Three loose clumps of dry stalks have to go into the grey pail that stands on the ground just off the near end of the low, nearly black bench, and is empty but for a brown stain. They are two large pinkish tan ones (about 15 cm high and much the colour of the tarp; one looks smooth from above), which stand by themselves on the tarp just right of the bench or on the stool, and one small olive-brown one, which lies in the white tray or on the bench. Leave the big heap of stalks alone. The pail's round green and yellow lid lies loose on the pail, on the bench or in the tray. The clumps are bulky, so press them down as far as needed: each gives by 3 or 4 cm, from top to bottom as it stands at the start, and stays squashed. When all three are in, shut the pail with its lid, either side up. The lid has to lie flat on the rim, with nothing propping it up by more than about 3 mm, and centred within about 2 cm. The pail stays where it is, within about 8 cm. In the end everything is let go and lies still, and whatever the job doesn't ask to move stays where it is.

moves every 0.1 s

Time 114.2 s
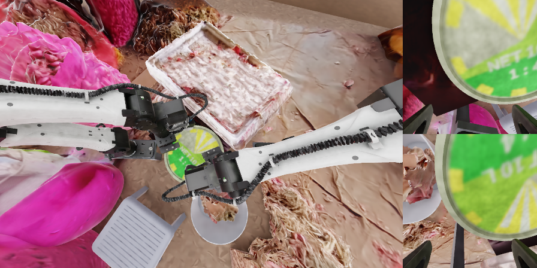C574 R515634251498600508463492593093 L469632282505600494536493407094

R497499500
hold
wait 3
R501512500 L502512501
R502523501 L505524502
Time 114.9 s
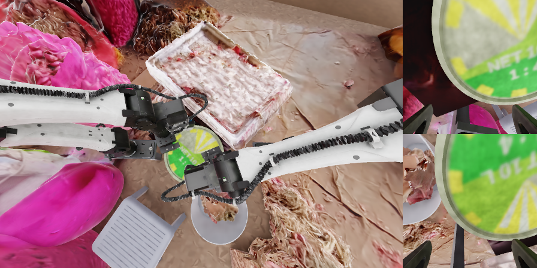C574 R514633251497600508463491593093 L469633282505600494536493407094

R502531501 L504531502
R504539502 L504533502
R504538502 L506526503
R503535501 L507522503
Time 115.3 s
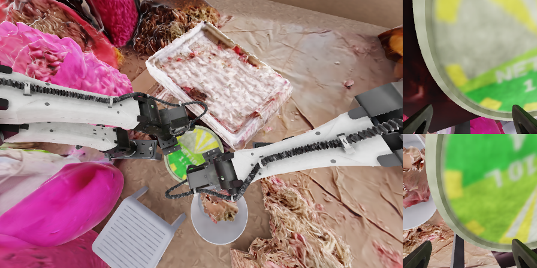C574 R515640252497600508464491593093 L468643282503600494536493407094

R502528501 L507517502
R502525501 L505514501
R504521501 L504510501
R506520502 L502508501
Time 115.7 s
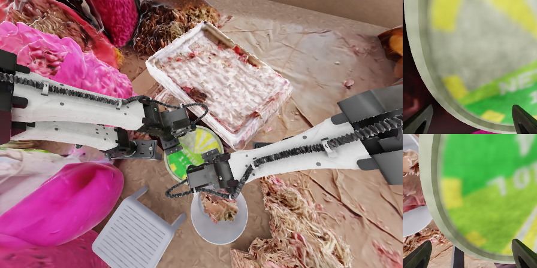C574 R513644251495600508464491593093 L470646282506600494536493407094

R507517502 L500506501
R508517502 L498505500
R509516502501499497500 L497505499
R510516503501499497500 L497505499
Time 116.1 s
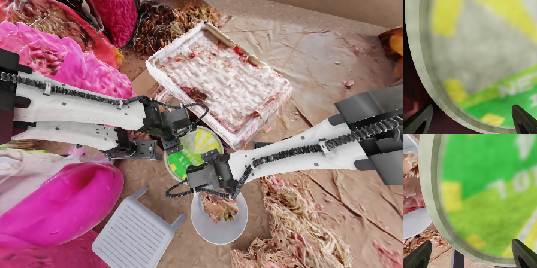C574 R513644251494600507464491593093 L471646283507600495536493407094

R510515503501499497500 L497505499
R510515503501500497500 L497504500
R507512502 L498502500
R504507501 L498502500
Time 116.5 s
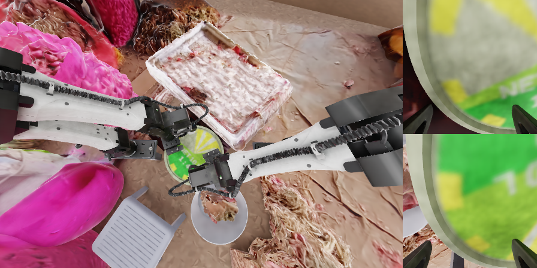C574 R515647252496600508463491593093 L470647283506600495536493407094

R501504500 L498502499
R501504500 L498502499
R498500504501500500500 L501500496498500499500
R495497507502500501500 L504497493496500498500
R493496509504500503500 L507496491494500496500
R490496511505500505500 L509496489493500494500
R484495515508501509500 L515494485490500491500
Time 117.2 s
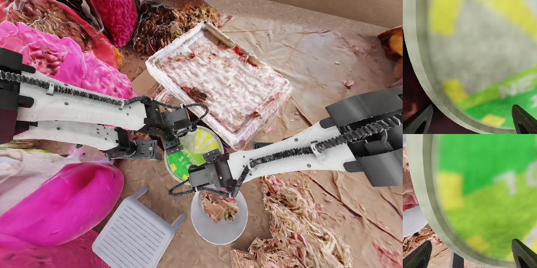C574 R515647252496600508463491592093 L471647282507600494536492407094

R477493519511502512500 L521493482487502487500
R471491522512504515500 L526492480487503485500
R470490522512504516500 L531491479486504483500
R476491518510504513500 L528492482488504484500
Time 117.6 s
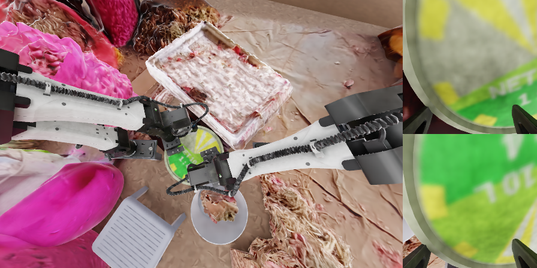C574 R511647255491599512464485592094 L472646281510599490536487407094

R477491517510504512500 L528492483488504485500
R477489517510504512500 L527491483489504485500
R477487517510504512500 L527490483489504485500
R477483517510504512500 L527485483489504485500
R477478517510504512500 L527481482489504485500
R478472517510504512500 L527475482489504485500
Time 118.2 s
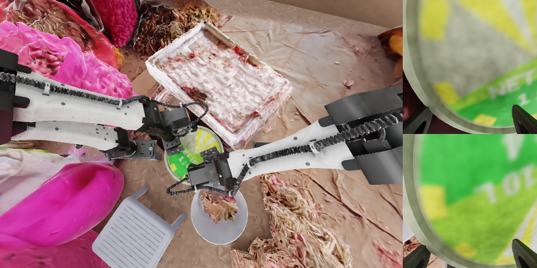C574 R512647255491599513464485592094 L472645280511599489536486408094

R477467517510504512500 L526469483489504485500
R475464517509504513500 L525469483489504487500
R472463516509504514500 L525470485490504488500
R471467515509504514500 L526474487491504488500
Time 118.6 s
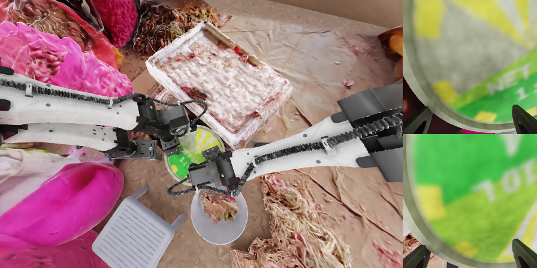C574 R514644255493599513463485592094 L472642279512598486536483408094

R470470515509504514500 L526477488492504488500
R469473515509504515500 L527478489492504487500
R469474515509504515500 L528479490493504487500
R469474515509504515500 L528479491493504487500
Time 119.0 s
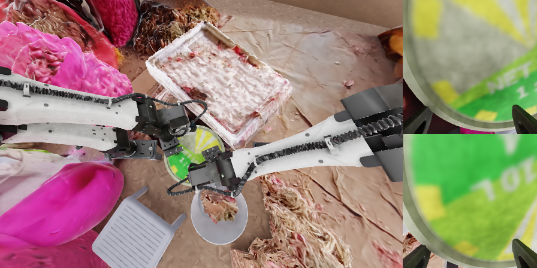C574 R514643255493599513463485592094 L472642278512598485536482408094

R469474515509505515500 L529479491494504487500
R469476515509504515500 L528481491494504487500
R469478515509504515500 L527483491494504487500
R468478515509504515500 L527483491494504487500
R466477510509504515500 L525481486494503487500
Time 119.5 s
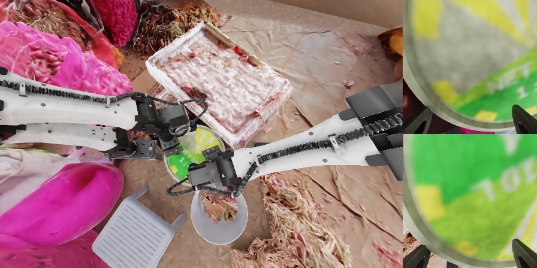C574 R514642255493599513463485592094 L472641278512598485536482408094

R464475506509504515500 L523480481494503486500
R465474498509503515500 L524477472493503486500
R467474493508503515500 L526477465493502486500
R473474488508504515500 L529477456492501487500
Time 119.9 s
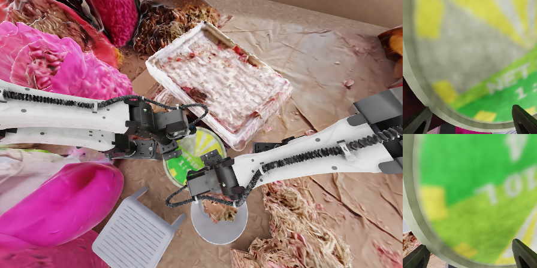C574 R513640250493599512459486590094 L472638274514598486535482408094

R479475485508505514500 L533476450492500487500
R486475481509505514500 L541474444491498487500
R491475479509505514500 L549471441490495486500
R500477476509505513500 L560469438491492484500
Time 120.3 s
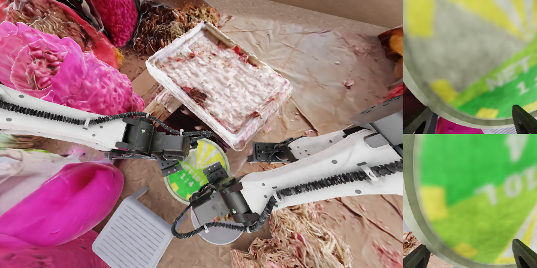C574 R516637238492599512454486588094 L473635259512598484534481408094

R507478475509505513500 L567472435491490484500
R512479472509504513500 L572474430492489484500
R516480470509504512500 L577475426491488483500
R517482467509504512500 L578476422492487482500
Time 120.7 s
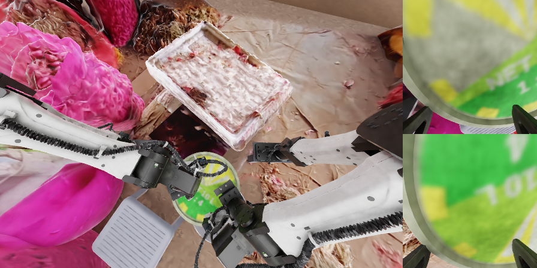C574 R526635222489599511449485584094 L482633241509598485539482410094

R517485467509504512500 L578477420491487481500
R515491468511504511500 L575479419492486481500
R514498471513505510500 L573480419492486481500
R509511480514505509500 L568491426492487481500
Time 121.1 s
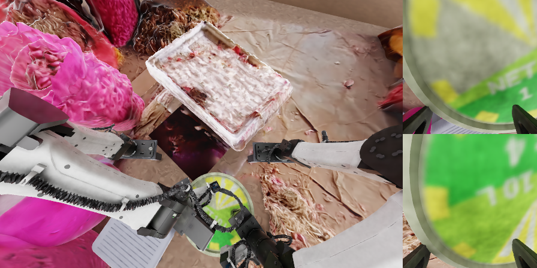C574 R536633202486599508444486581094 L492634220511598485546482413094

R505521489514505510500 L563502434492489481500
R496533506514507510500 L555515453492491482500
R488541514512507511500 L551523464492493481500
R482541516510506512500 L549522472491495480500
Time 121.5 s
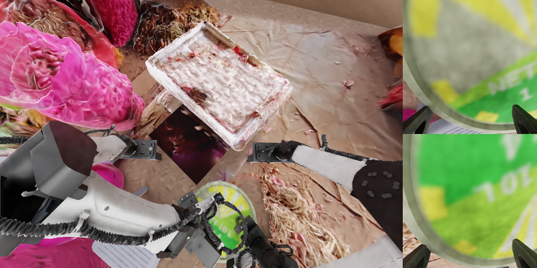C574 R540643196488599511444484581094 L495644211510599487552484416094

R482541520509506512500 L548521474491496479500
R483538522510505512500 L548518475491498478500
R483535523510505512500 L548515475491498478500
R483528523510505512500 L548509475491498477500
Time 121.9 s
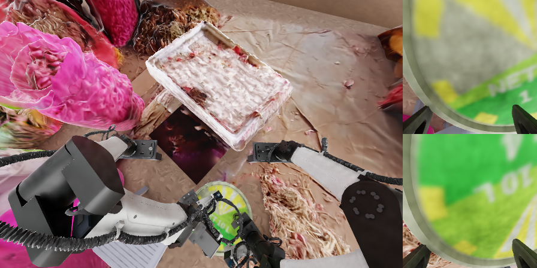C574 R540654195488599511444484582094 L496655211509599488554485417094

R483524525510505511500 L548504475491498477500
R483516526511504511500 L547496475491499478500
R484510527511504511500 L547490476491499478500
R485507529512504511500 L547486476491499478500
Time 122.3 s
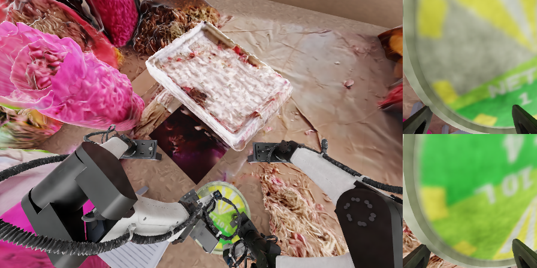C574 R540658194486599509445485582094 L496658211510599487554484417094

R485506531513504510500 L546485476491499478500
R486505532514505510500 L546485476491499478500
R486505533514505510500 L546485477492499478500
R486505533514505510500 L546485477492499478500
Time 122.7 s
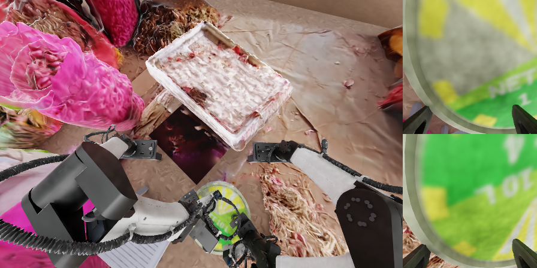C574 R540658193486599508445486582094 L496659211510599487554484417094

R486505533514505510500 L546485477492499479500
R489509537514505510500 L549488481492499478500
R492512541514505510500 L552492485492499478500
R492517542514504510500 L552497485492499478500
R491518540514505510500 L552500485492500478500
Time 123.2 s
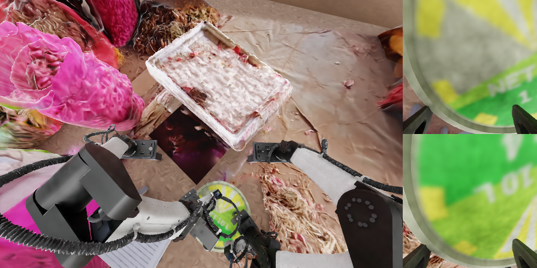C574 R541661195486599508444485582094 L496661211510599487554483418094

R488517535513505510500 L551499483492500478500
R486516532513505510500 L550496481492501478500
R490512524511504508500 L538497486495501483500
R493510517509503505500 L525500492498501487500
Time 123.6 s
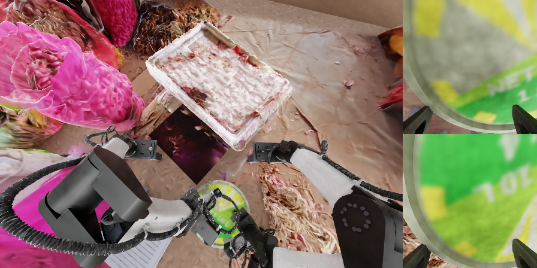C574 R541664196486599509444485582094 L497664212510599487555484418094

R497507510507502503500 L514502496501501491500
R499506501505501501500 L502506501504500495500
R504501498505501502500 L498502505504500495500
R510497498505501501500 L494499510504500495500
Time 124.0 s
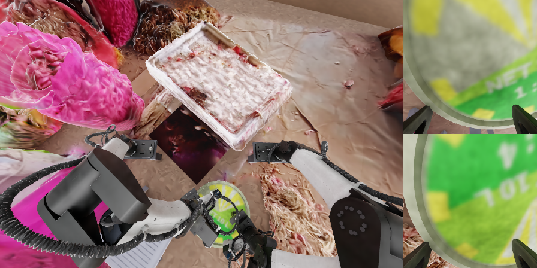C574 R540664193485599507445486582094 L496664211511598486553482417094

R513485504507502501500 L493485513504499496500
R515474508508501500500 L495469514504498496500
R512458510507501500500 L501451509504498495500
R507444509505501501500 L500445511505498497500
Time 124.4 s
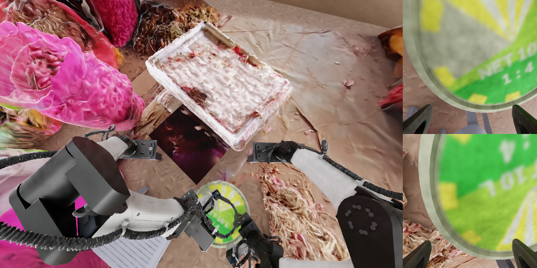C574 R543658192486599510445484582094 L496655210516597483552477418094

R505454508505501501500 L495464515507498500500
R506473510506501500500 L495482515508498501500
R508491515508500499500 L495495515508498501500
R509498517509500499500 L496499514508498501500
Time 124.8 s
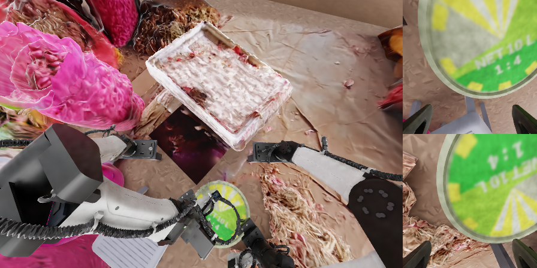C574 R542649191485599508446485583094 L495649211515598484552478418094

R508498514507500500500 L499498512507498500500
R507498512506500500500 L500498511507498499500
R506498510505500500500 L501497509505498499500
R503498508504500500500 L502497505503499498500
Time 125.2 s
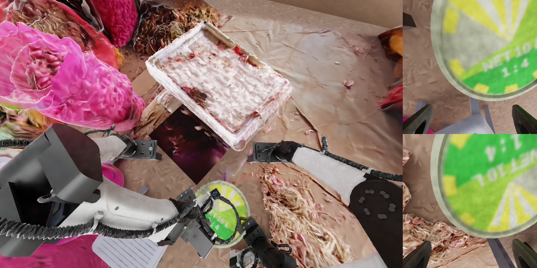C574 R544649193486598512446482582094 L494649214514598489554483417094

R501498505 L502497502
R500498502 L502496500
L502497499
R500499498 L501498498
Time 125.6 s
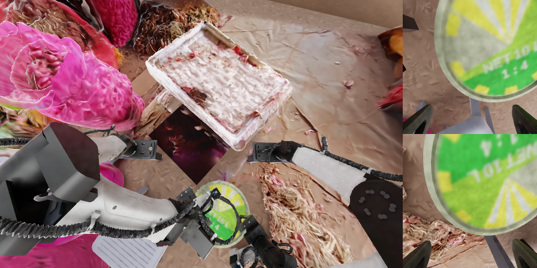C574 R544649195486598515446480582094 L495648214516598490554483417094

R500499498
R500499498
R499499498
R499499498
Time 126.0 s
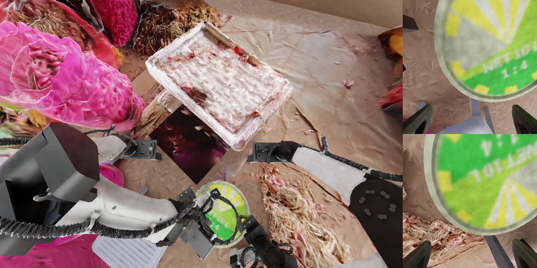C574 R544649195486598515446480582094 L495648214516598490554483417094

R499499498
R499499498
R499499498
hold
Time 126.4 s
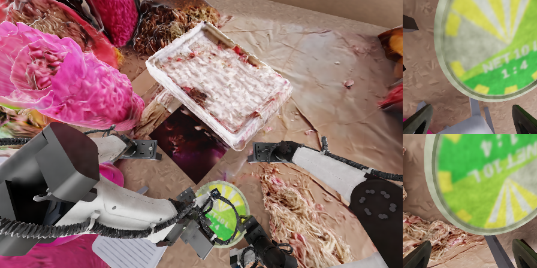C574 R544649195486598515446480582094 L495648214516598490554483417094

hold
hold
hold
hold
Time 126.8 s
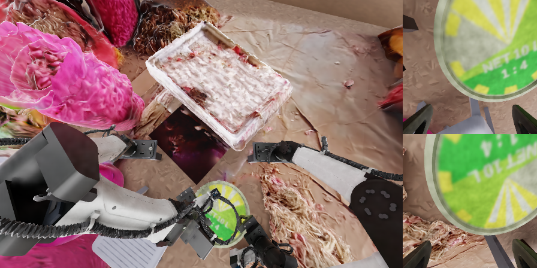C574 R544649195486598515446480582094 L495648214516598490554483417094

done
